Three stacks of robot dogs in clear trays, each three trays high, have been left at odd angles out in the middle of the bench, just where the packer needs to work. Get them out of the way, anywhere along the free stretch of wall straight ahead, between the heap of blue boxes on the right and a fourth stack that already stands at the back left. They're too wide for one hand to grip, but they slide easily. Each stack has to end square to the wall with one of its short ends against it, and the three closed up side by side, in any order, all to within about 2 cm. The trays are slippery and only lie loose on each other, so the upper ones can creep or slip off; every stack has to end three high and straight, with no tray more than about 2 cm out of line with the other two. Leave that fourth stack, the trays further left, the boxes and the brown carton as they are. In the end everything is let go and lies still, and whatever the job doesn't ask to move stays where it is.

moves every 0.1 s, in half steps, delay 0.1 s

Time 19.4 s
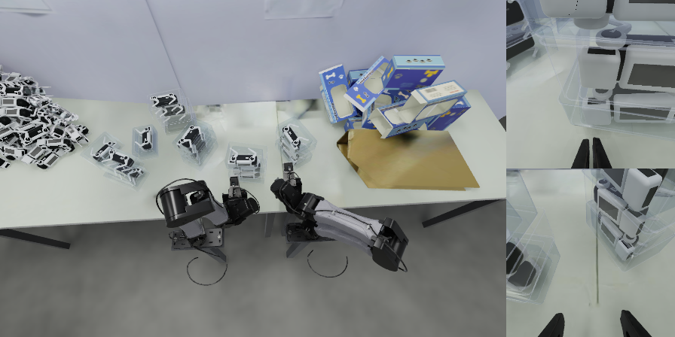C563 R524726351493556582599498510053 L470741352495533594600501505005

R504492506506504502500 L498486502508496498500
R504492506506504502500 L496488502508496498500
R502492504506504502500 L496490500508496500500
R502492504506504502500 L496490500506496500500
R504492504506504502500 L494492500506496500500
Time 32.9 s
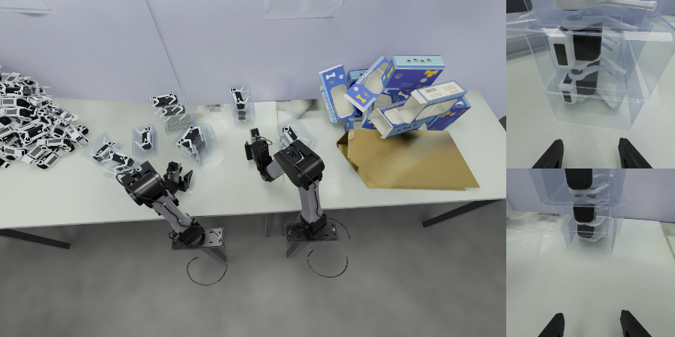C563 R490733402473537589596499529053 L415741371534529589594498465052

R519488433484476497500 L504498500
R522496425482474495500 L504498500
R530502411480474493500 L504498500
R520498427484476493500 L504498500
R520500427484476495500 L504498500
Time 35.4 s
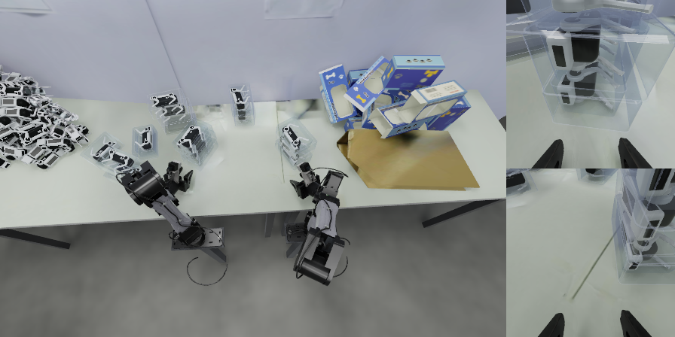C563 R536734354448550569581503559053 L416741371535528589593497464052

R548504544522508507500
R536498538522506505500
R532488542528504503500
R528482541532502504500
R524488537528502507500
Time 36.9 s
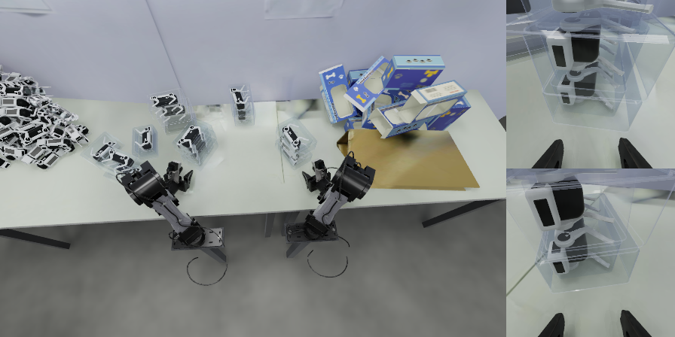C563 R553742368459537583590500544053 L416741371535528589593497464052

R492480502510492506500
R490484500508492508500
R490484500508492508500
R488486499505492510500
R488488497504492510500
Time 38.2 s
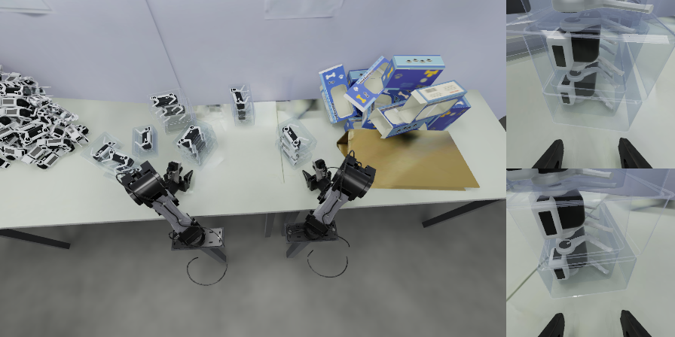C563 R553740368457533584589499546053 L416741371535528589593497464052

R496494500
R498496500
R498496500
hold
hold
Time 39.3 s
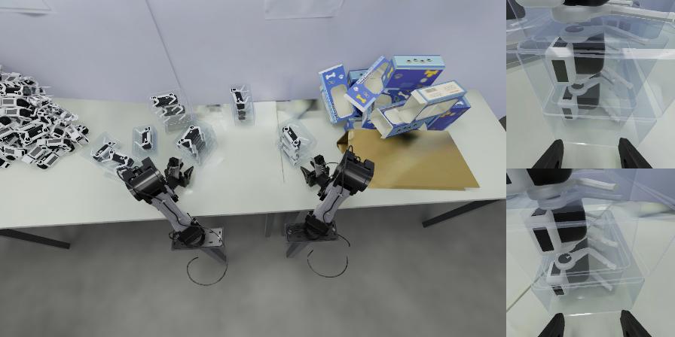C563 R550740374451531582586501551053 L417741377540527588591498459052

R489498556502514494500 L516500545
R491496562502514494500 L515496553500498504500
R486494573504516494500 L515498563500496504500
R486490581506516494500 L513498571502492504500
R480492585506518494500 L514500577502484504500
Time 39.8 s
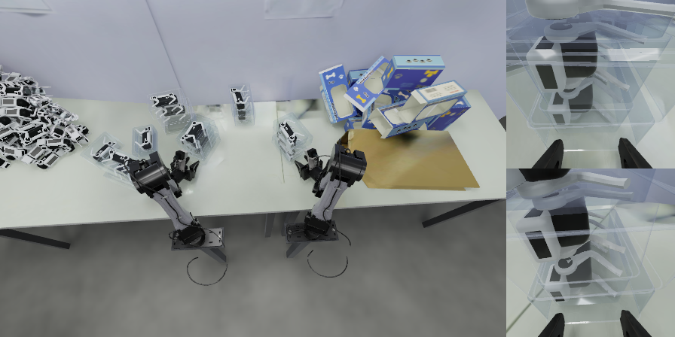C563 R544741383451532581586501551053 L423742385543528586590497456052

R480492587508520496500 L516498579504476504500
R478492587508522498500 L518492579508468504500
R478490587508522498500 L518486579510464504500
R476488589510524498500 L518482579512464503500
R474486589510524498500 L518478579514464501500
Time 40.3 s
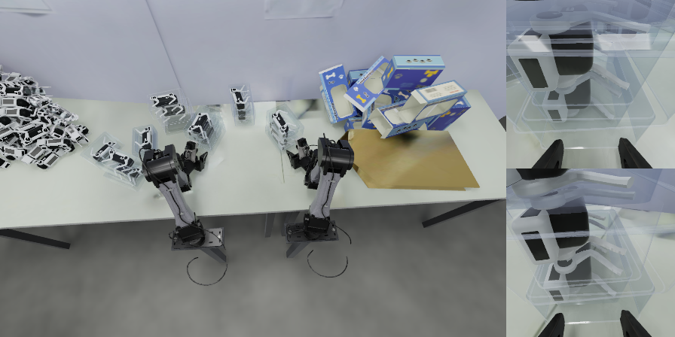C563 R535741397454530584588500548053 L431744398536529589593498463052

R474490587510528500500 L518478579516464501500
R476490585510528500500 L518478579516466499500
R476492583510532500500 L516478579516466499500
R476492581510536500500 L514478579516464499500
R474492579510540500500 L516480575514462499500
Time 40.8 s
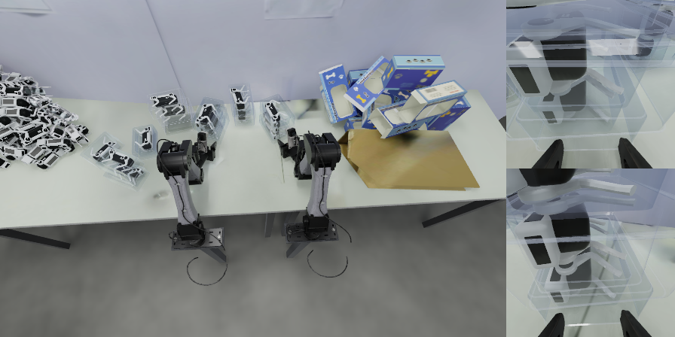C563 R526741413460526588591499541053 L439743412526524594596499474052

R474494575508542500500 L519482571514462499500
R474498573506544502500 L519484569512460499500
R475502569504546502500 L519490567510460496500
R473510567502546502500 L519496565506460496500
R471516563500544500500 L521504561502462496500
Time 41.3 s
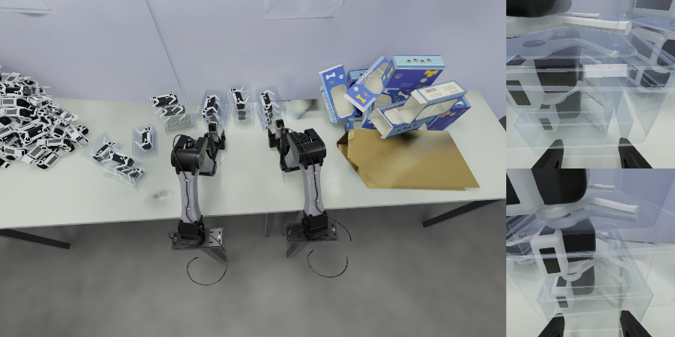C563 R515738427474519595596498526053 L448740426512516598599499488052

R473518557498540500500 L517510555500466498500
R476520549496534500500 L516516547498470500500
R484518539496530500500 L510518537496476500500
R490518532496524498500 L505516530496480500500
R506512494494522498500 L490508496496486500500
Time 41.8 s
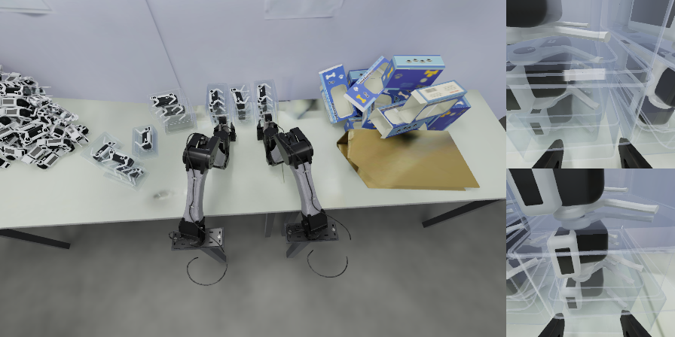C563 R505739437487516598599500514053 L456739436499511599600498501052

R522504461494520498500 L484502463494492500500
R520502451494516498500 L482500453494494500500
R504468424496514496500 L486468425496494500500
R472416413502512500500 L494410418506496498500
R449398447504508500540 L498390454508496496500
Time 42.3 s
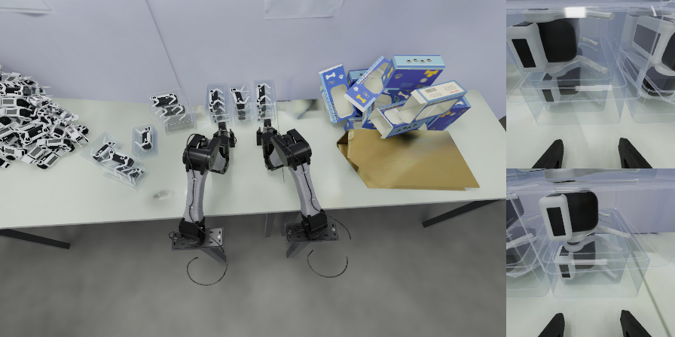C563 R505742429492522597600498509053 L453744427497519598600499503052

R440394495506504502540 L504384504512498497500
R466436540504508500521 L498426546508496498500
R489474560500510498500 L493468558
R505496560498510496500 L491492560
R513518559494510494500 L485512555494494502500
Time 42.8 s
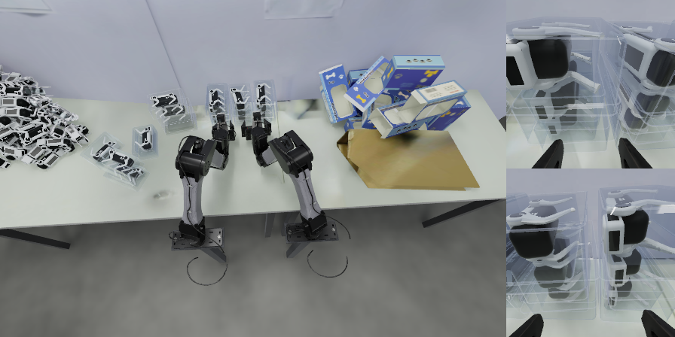C563 R492725430487515598599502513092 L456726430499511599600497502052

R520534549490512492500 L480530545492494504500
R520530545492512492500 L480530539492492504500
R520518501494512494500 L484516495492494504500
R526508463494512494500 L486508463494494504500
R527506439494512494500 L487506437492492504500
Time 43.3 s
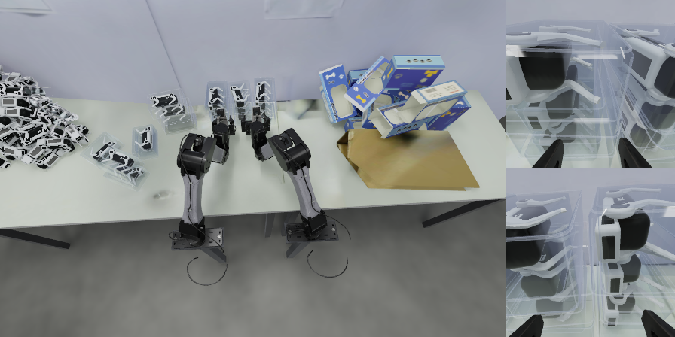C563 R493727436490517598599501510092 L455727435498511599600497503052

R522460427496508496500 L490462425494494504500
R509390436504506500500 L495394436502496500500
R497356486512504505500 L501360488510496498500
R495366528510504502500 L499376528510496498500
R501434556502508498500 L493444556
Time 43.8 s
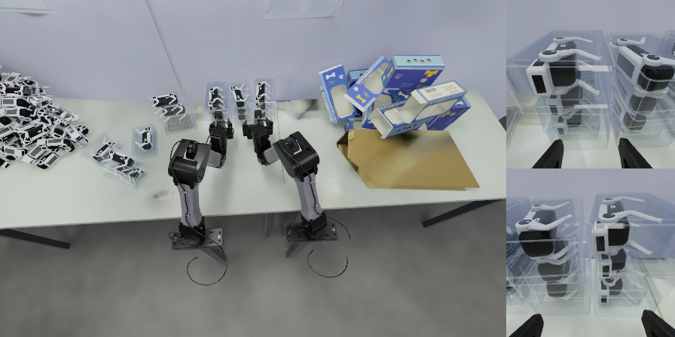C563 R494719427488519598599500512092 L455718427499513599600497502052

R505482566496508494500 L489488562494494502500
R513506559494508494500 L485512553492494504500
R514528549490508492500 L480530545488494503500
R518530499486506491500 L478530497484494503500
R524528465482504491500 L476530461480494503500
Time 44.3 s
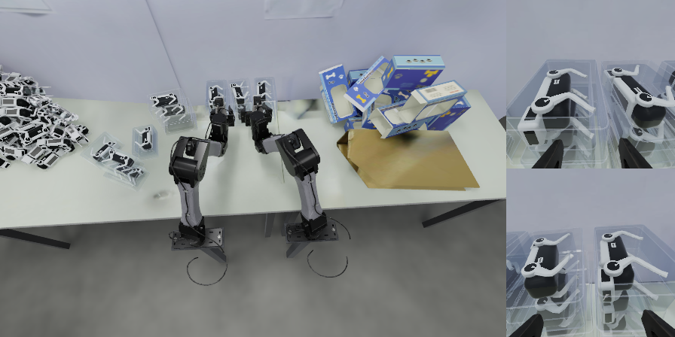C563 R494710437491515598600502509092 L456710436498510600600496502052

R529528449480504491500 L477532445478496503500
R540518428476502491500 L468524422474496503540
R544482422482502495500 L464490416480496501540
R546460420486502499500 L460466416484496501520
R535462444490504500500 L467466438490496500500
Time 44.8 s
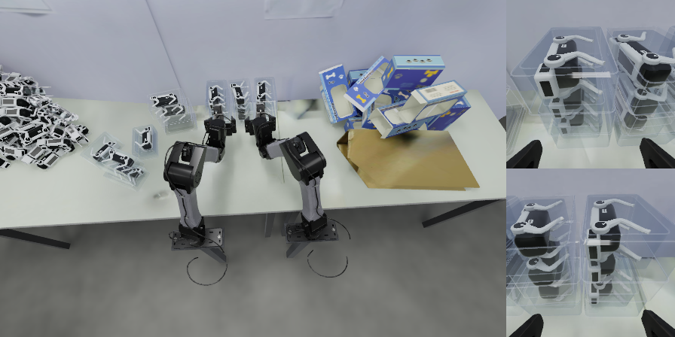C563 R499716426491528596599498510092 L453716425498524597600498502091

R540476456490504498500 L467480448488496501500
R544494462486506495500 L466498454484494501500
R550500458484506495500 L464500452484494501500
R544490464488506495500 L466492458488494501500
R536484468492504498500 L470490462490496502500
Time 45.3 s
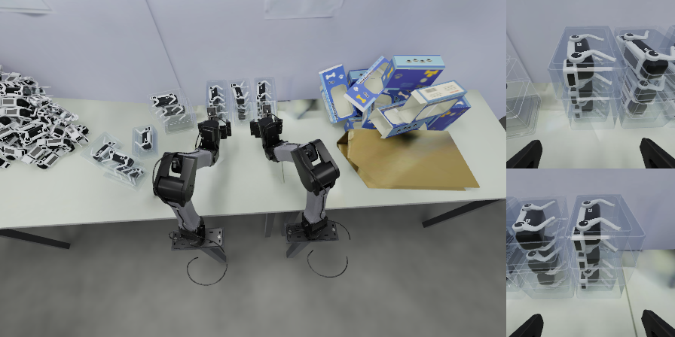C563 R505712419492534594600499509092 L449713417498530595600498503091

R531488472494504496500 L474492467492496502500
R529494473494504496500 L478494469492496502500
R527494475494504496500 L479494471494496502500
R527490477494504496500 L477492471494496502500
R527488477494504496500 L475490471494494502500
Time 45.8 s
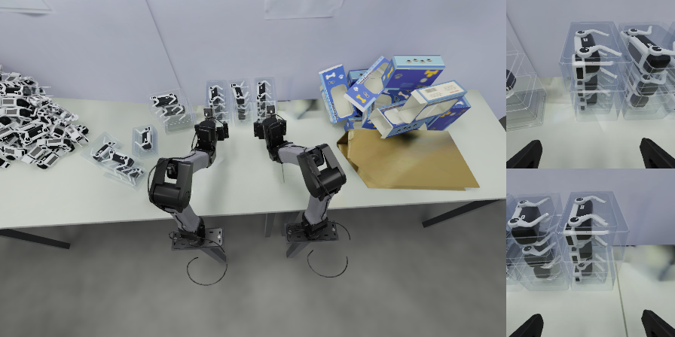C563 R509711416492537593600499509092 L446712414498533594600498503091

R525488479496504498500 L477490475496494502500
R519492483 L483492479
R517496485 L485496481
R515496487 L485496483
R515494487 L485494485
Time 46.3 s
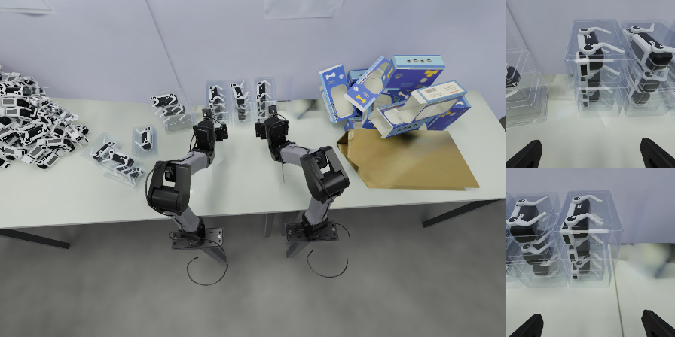C563 R510711414492538592600499510092 L445712412498535594600498503091

R515492489 L485492485
R515492489 L485492485
R515492489 L485492485
R515490489 L485492485
R515490489 L485490485
R512490491 L485490485
R512494493 L487490489
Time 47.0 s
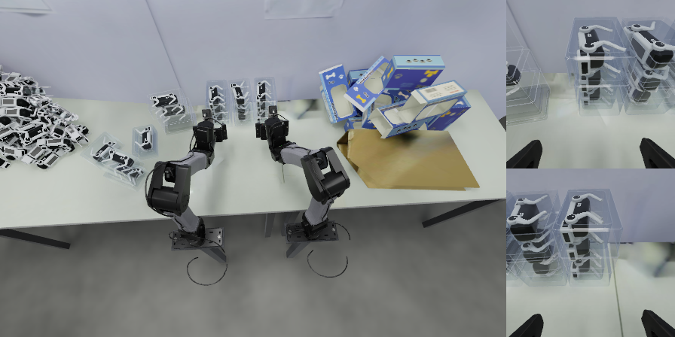C563 R510711414492539592600499510092 L445712411497536593600499503091

R512496493 L490494492
R512494493 L490496492
R512494495 L490496492
R512494495 L490496492
R512494495 L490496492
R512494495 L490496492
R512494495 L490496492
R512494495 L490494494
R512494495 L492494496
R510494495 L494498498
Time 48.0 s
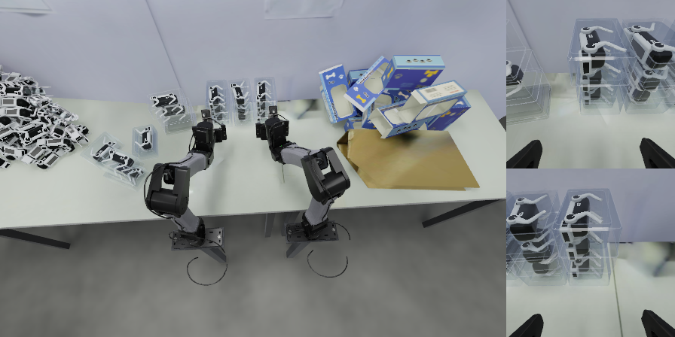C563 R511711413492539592600499510092 L444711410497535593600498503091

R508494496 L494500498
R506498498 L494500498
R506500498 L494500500
R506502498 L494500500
R506500498 L494500500
R504500500 L494500500
R504500500 L494500500
R504500500 L494500500
R504498500 L496500500
R506500500 L496500500
R506500500 L496500500
R504498500 L496500500
R504498500 L496500500
R504498500
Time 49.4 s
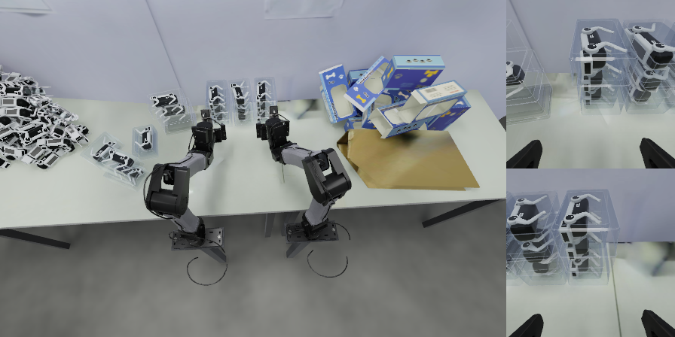C563 R511710413492539592600499510092 L444711410497535593600499504091

R504498500
R504498500
R504498500
R504498500
hold
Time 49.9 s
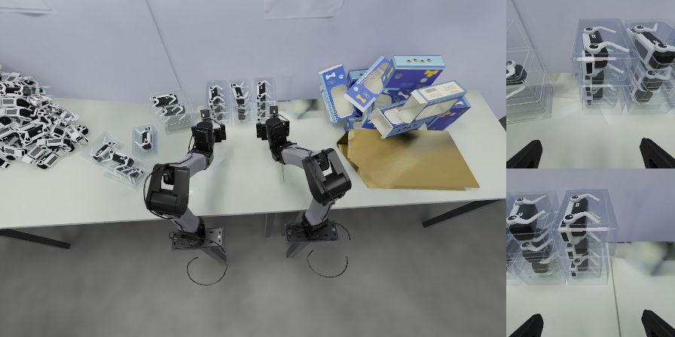C563 R511710413492539592600498509092 L444711410496535593600499505091

hold
hold
hold
hold
hold
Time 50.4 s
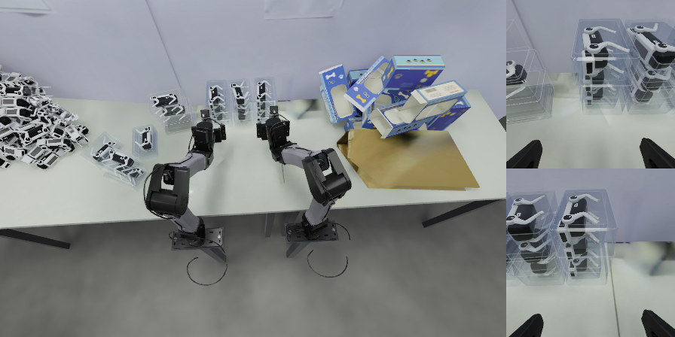C563 R512710413493539592600498508092 L444711410496535593600499505091

done
